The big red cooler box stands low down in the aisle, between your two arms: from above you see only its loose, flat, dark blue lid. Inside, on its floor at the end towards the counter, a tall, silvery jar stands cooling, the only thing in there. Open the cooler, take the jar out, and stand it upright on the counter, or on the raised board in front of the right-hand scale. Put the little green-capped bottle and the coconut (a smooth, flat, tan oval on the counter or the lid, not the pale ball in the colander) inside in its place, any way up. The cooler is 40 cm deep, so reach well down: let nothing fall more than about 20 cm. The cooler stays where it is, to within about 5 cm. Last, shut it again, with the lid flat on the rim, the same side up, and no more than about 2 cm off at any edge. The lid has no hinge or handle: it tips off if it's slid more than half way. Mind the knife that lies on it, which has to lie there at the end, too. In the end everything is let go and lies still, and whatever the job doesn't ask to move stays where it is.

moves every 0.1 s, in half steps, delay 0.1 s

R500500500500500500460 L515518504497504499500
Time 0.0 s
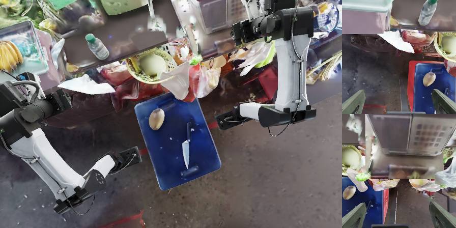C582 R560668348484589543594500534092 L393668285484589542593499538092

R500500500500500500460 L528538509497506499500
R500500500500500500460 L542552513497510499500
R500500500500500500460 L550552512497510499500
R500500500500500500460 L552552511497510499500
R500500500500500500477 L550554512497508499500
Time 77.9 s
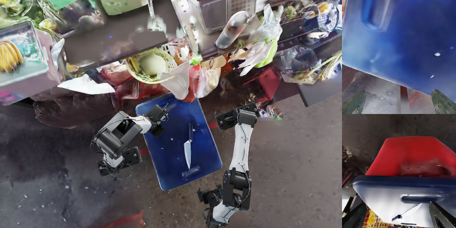C582 R545797182491593535405503468092 L469773270504600504572500430092

R503472488
R500482491
R500494500
R501502506
R501502506
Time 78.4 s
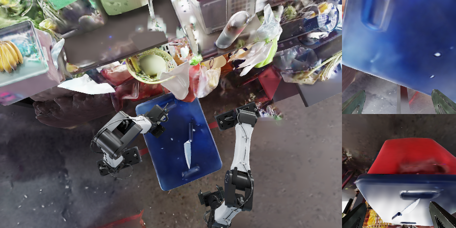C582 R546793179490594532405501468092 L469773270504600504572500430092

hold
hold
hold
hold
hold
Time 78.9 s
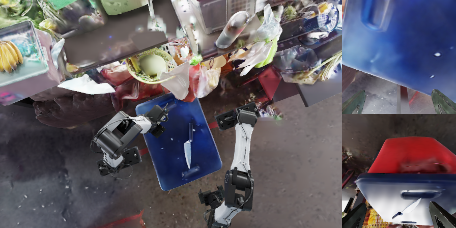C582 R546793180491594533405502468092 L469773270504600504572500430092

hold
hold
hold
hold
hold
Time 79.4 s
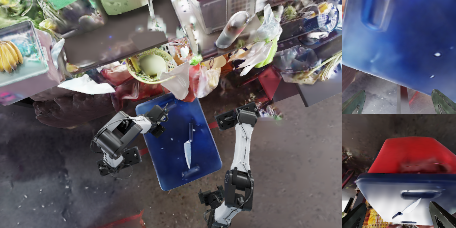C582 R546793180491594533405502468092 L469773270504600504572500430092

hold
hold
hold
hold
hold
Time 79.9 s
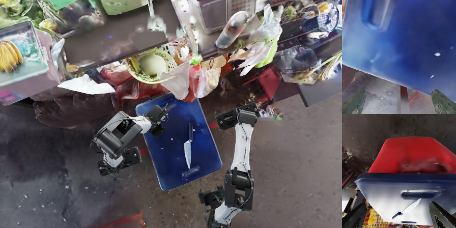C582 R546793180491594533405502468092 L469773270504600504572500430092

done
